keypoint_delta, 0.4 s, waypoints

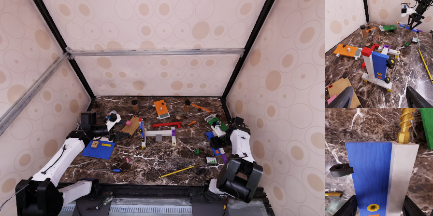R 315 780 371, -14 96 26, 96 7 27, 63. L -216 654 405, 86 38 36, 38 2 -93, 79. Camera 885, -1 77 64, 100 1 0

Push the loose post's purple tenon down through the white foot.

R432485512459457517361462527 L603478563495482425557460446
